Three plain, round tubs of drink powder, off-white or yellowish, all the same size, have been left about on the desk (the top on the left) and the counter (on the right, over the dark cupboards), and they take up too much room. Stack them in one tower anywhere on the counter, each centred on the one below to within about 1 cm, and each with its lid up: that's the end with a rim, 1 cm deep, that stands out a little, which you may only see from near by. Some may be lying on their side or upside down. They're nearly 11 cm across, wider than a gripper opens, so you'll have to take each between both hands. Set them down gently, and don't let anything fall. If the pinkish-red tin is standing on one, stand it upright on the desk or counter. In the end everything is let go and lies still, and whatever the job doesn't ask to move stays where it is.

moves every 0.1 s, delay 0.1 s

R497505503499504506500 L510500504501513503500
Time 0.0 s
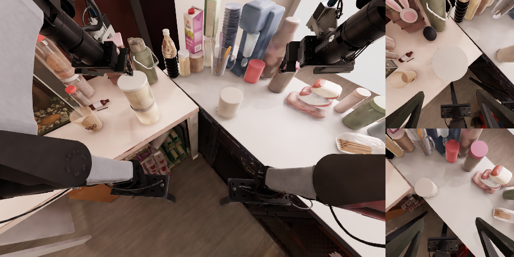C559 R571564332504588548600500492093 L437568340506590543600497493092

R494510507497508512500 L521500507502527506500
R491518512494512518500 L535501513504541508500
R489523515493515523500 L545500517506550509500
R488527516491519527500 L555500520508557507500
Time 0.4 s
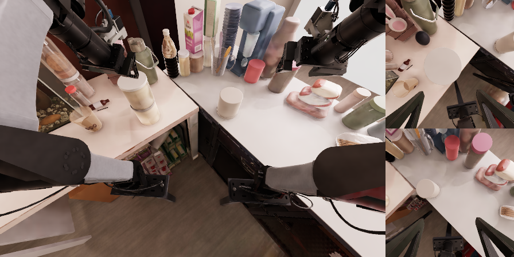C559 R570567334499590544599508485093 L444570342511591541595502469092

R487528518489521529500 L561500522510561506500
R487529520487524530500 L566504524510561501500
R487530521486525531500 L569509523508560497500
R487531521485527531500 L571519521504556491500
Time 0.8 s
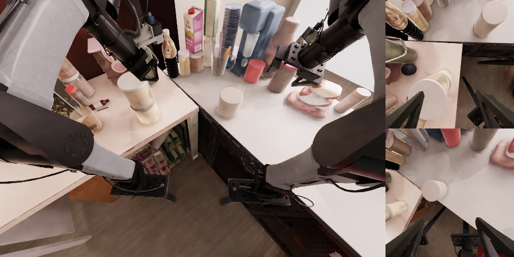C559 R568578340483593533589529465093 L462574349528591532562508422092

R487531521484528531500 L572525521501553486500
R486532523482528531500 L571531519499548481500
R487531524481528530500 L570534519498545477500
R487530525481529529500 L569535518498540472500
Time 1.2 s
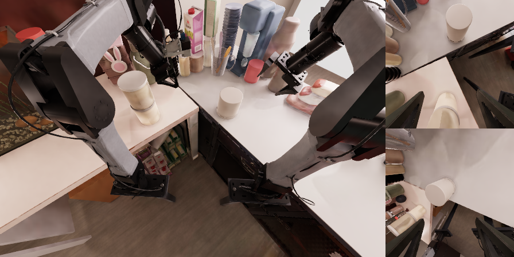C559 R564590346464591521566541437093 L482588356547588506517498402092

R488527526481529528500 L569535518499537469500
R489526526481528527500 L567535517500531467500
R491527526480527525500 L566535518501527466500
R493523526483524522500 L559531516502522467500
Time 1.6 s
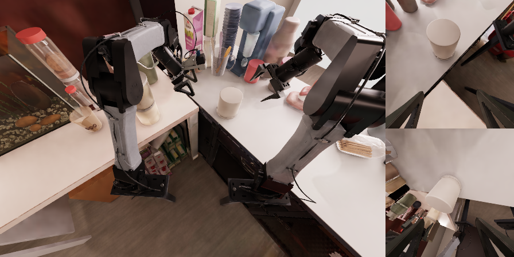C559 R561603352446583512536536414093 L501606362564574480482489402092

R494517525486521518500 L553527515503518469500
R497510522491517514500 L542519512504512474500
R500507520494513510500 L534513511504509479500
R501501516498509507500 L523501507503505485500
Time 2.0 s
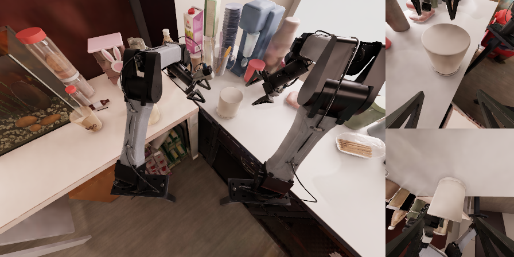C559 R558613356435576508515523404093 L514621366575558467464493407092

R503497513501506504500 L515494505503503488500
R503494511502504503500 L511490503503502491500
R504493510502503502500 L509490503503502492500
R504494510503503502500 L509491503502501493500
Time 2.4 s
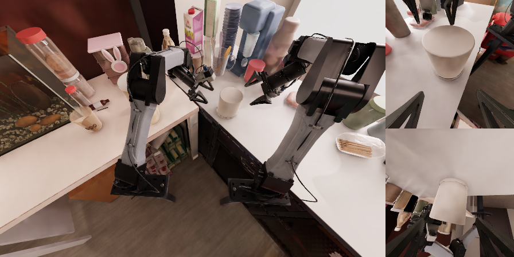C559 R558614357433574509510521403093 L517623367577554465461496408092

R504495509503503502500 L508492503502501494500
R503496506501502502500 L507494501501501495500
R502497505 L505497501501501497500
R500499503 L503499500
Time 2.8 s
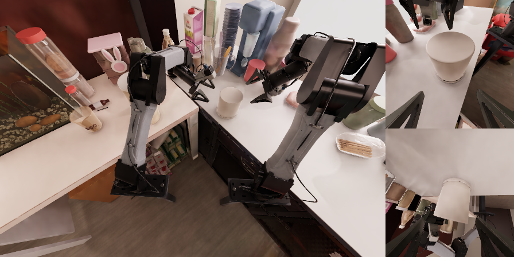C559 R559613359432573512508523403093 L519620367579550466460500408092

hold
hold
hold
R493508498496495497500 L504499492498499501500
R487515497492491494500 L508497485496498502500
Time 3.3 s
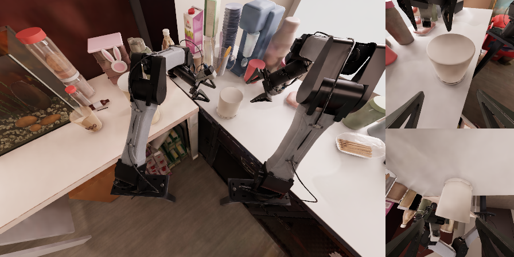C559 R559613360432572512507523403093 L520620368580550466460502408092

R480523495487487493500 L515504477494498503500
R473527495485484492500 L521501477495497503500
R471527493486485494500 L525498480498498501500
R472526491487487495500 L525498482499498500500
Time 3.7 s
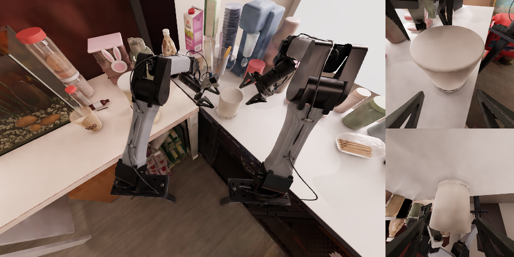C559 R553619360434575495518509402093 L526628363579550465459500409092

R475512492491491498500 L519497486499499499500
R477499496495494501500 L514494488499500498500
R482490498498496502500 L509491491499501497500
R484487499499497503500 L507492491498501497500
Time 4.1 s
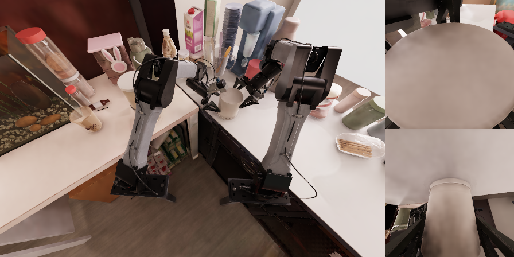C559 R546623359435574483526500403093 L533631360580549465458503409092

R484487499500497504500 L506492491499502498500
R483489499500497504500 L505492491
R483491499501497504500 L504493491
R483491500501497504500 L504493492
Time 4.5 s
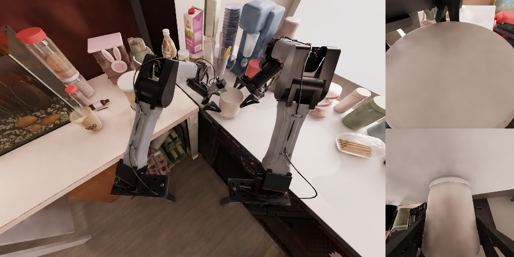C559 R547622359436574481526498404093 L533631360581548465458504409092

R483491500501497504500 L504493492
R483491500501497504500 L504493492
R484492500502498504500 L504494492
R485493500502498504500 L504494493
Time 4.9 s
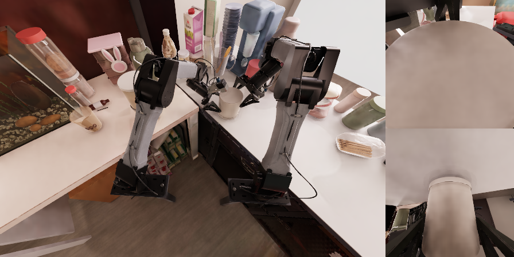C559 R546621359436575480527498404093 L533630360581548465458504409093

R485493500502498505500 L504494493
R485493500502498505491 L504494493499501499491
R485493500502498505491 L504494493499501499491
R485493500502498505491 L504494493499501499492
R485493500502498505490 L504494493
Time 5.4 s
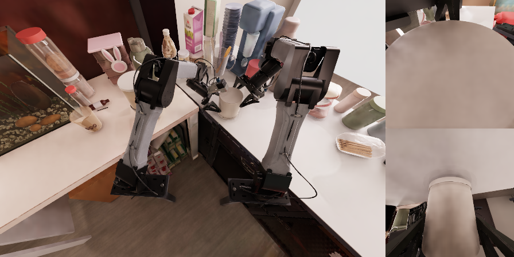C559 R546621359436575480527497404093 L533630360581548465458504409092

R485493500502498505490 L504494493
R485493500502498505490 L504494493
R485493500502498505490 L504494493
R485493500502498505490 L504494493
R485493500502498505490 L504494493
R485493500502498505490 L504494493
R485493500502498505490 L504494493
R485493500502498505490 L504494493
R485493500502498505490 L504494493
R484478504505499506490 L506482496501501497490
R483463508509499507490 L508471499502501496490
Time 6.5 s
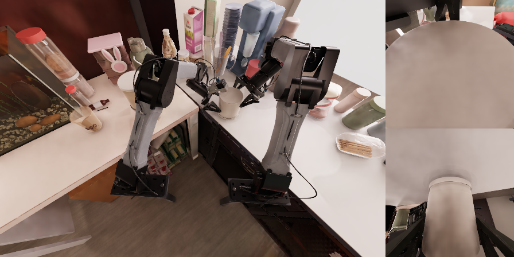C559 R546621358437575480527497404093 L533630360581547465458503409092

R482457503515499508490 L507468497508501497490
R481455498521500510490 L505468496514501499490
R481457495527499511490 L505468496520500499490
R483460495530499511490 L507468496524501499490
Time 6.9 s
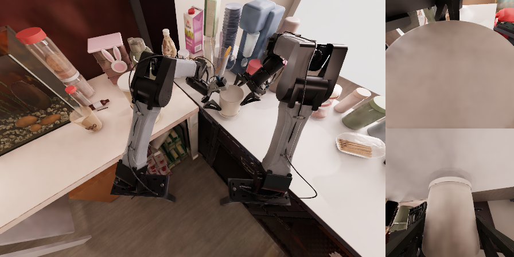C559 R546617358438577486527505404093 L533626360581549469458512410092

R484465495530498511490 L509471498525500499490
R484469494530497512490 L508473499525500499490
R484471493530496511490 L509474500525500499490
R483470492530496511490 L509473501525500499490
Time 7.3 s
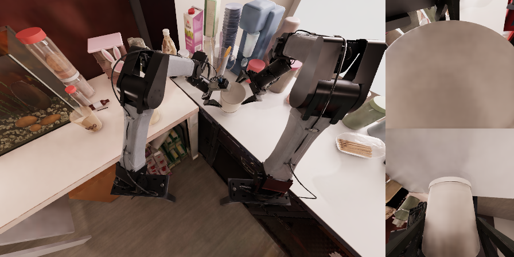C559 R547613357438578508527532409093 L534621362582555484459537417092

R483471492531494511490 L510472501526500498490
R482471492532493512490 L509470502526499498490
R483473492532491513490 L509471502526498498490
R483473492531489513490 L510471502526498498490
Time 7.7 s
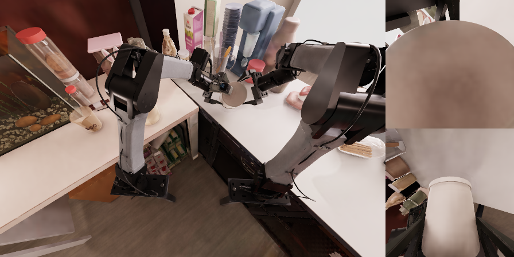C559 R548611357438572530528556422093 L535617364582558501459559431092

R484475493531487513490 L511471502526498497490
R484477493531486513490 L511471503527499497490
R484480492531486513490 L512473501527500496490
R483483491531486512490 L513474499527500496490
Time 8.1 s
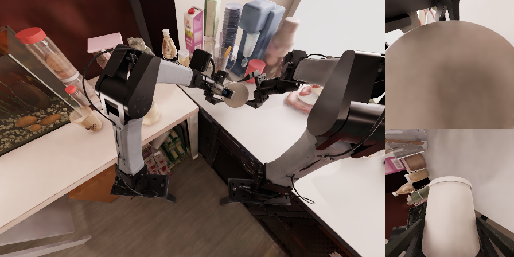C559 R549611358435561545529575441093 L536615366581555519461576448092

R483490489529485512490 L513478496527501496490
R483497487527485513490 L513481493527502496490
R484501484526484512490 L512490492527503496490
R484505482525484512490 L511501491527504497490
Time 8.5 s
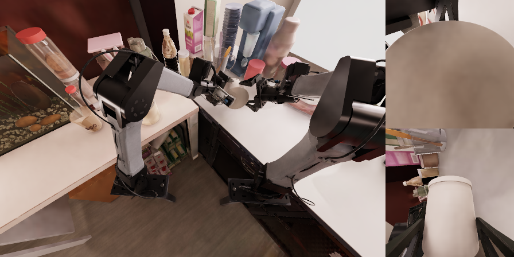C559 R551614360431546556531589466093 L537616368581547537462588471092

R485506481527483509490 L513500487524507496490
R487506481528484505490 L516500485521510495490
R488502488522484504490 L517496488515511494490
R488497495516483502490 L517490493510511493490
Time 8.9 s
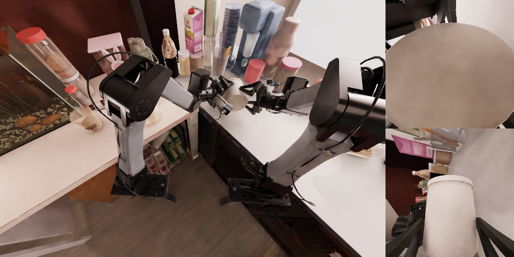C559 R551618359425529560533594494092 L538618367582533546464593496092

R488495498512484503490 L516489493505511494490
R488492500511484502490 L515485493504511494490
R488493499509486503490 L515485492502512494490
R489494500508487503490 L516487491502513493490
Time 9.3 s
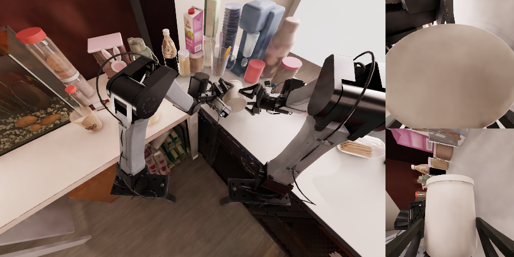C559 R551621360420528553532595499092 L538621368583532546463593501092

R490501498504491503490 L515493491501512494490
R491507496501493503490 L514499491500511495490
R491507495501495504490 L513501490499511495490
R491506495502496503490 L512501490500510495490
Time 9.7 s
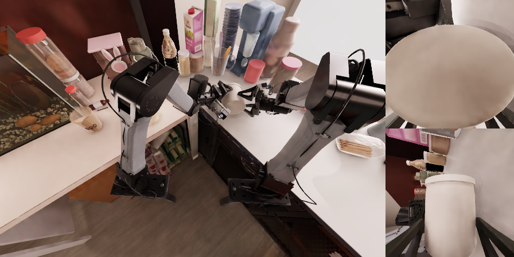C559 R551626360417529548532595497092 L537625367584534543463593500092

R491501496503496503490 L512496491500509495490
R491500496502497503490 L512495490499508496490
R491500495501497503490 L512495490498508496490
R491500495501497503490 L512495490498508496490
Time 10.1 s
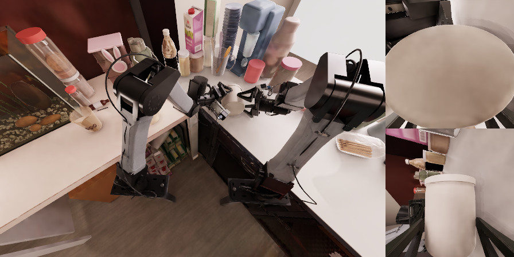C559 R551626360417529547532595498092 L537626367584533543463593502092

R491499495501497503490 L512495490498508495490
R491499495501497503490 L512495490498508495490
R491499495501497503490 L512495490498508496490
R491499495501497503490 L512495490498508496490
R504499494501501498514 L492491504500498498514
R516499493500504494500 L471486518503489500500
R527497486496510491500 L458485514504482500500
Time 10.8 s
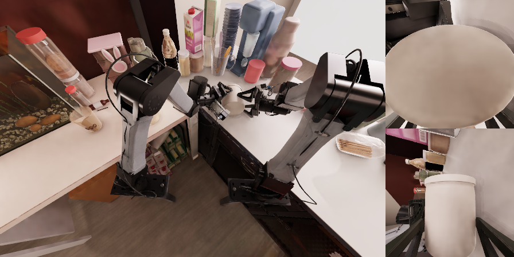C559 R551627359417529547531595497092 L537626367584533542463593502092

R537494483494516487500 L447483511505475501500
R543491478497525482500 L446482504502468496500
R541493471497531481500 L448481497498463491500
R536491474500527482500 L461480494482469484500
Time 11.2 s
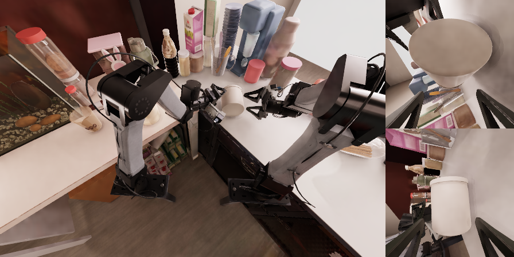C559 R558622354427537558540591492092 L527622363578530555464593500092

R534489481503522483500 L474478494468476477500
R528495491500512485500 L480478507458480475500
R521501495496506488500 L484483514452482475500
R516505500494500489500 L490484521451482476500
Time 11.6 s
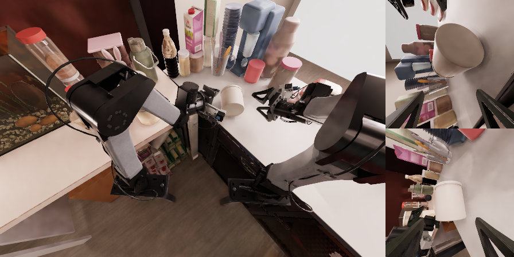C559 R564616348442543569549586488092 L522620356573540556479590462092

R518501507497497488500 L493477527452481476500
R515503509497495488500 L495474527452481478500
R512505509496493489500 L496475526451481479500
R510505509497492489500 L496480525451480482500
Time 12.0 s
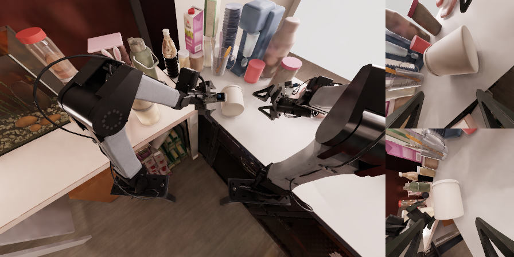C559 R566615349439550562552584484092 L522619360573556538499557418092

R508505510498490489500 L497490523448479484500
R506505509498489490500 L496497522447478487500
R506505508498489491500 L497497522446478489500
R505506508499488491500 L497495523447477491500
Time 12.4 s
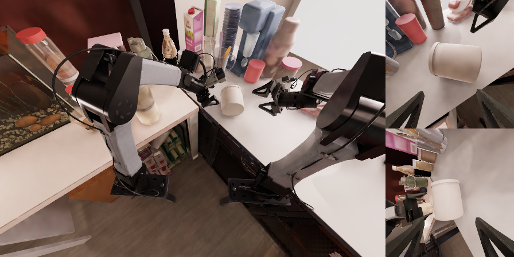C559 R566615352434554552555582485092 L523616363576564516518502402092

R504506508499488491500 L497495523447477492500
R504507508499487491500 L497495523447476494500
R504507507499487492500 L496496523446476495500
R504507507499487493500 L495498523447476497500
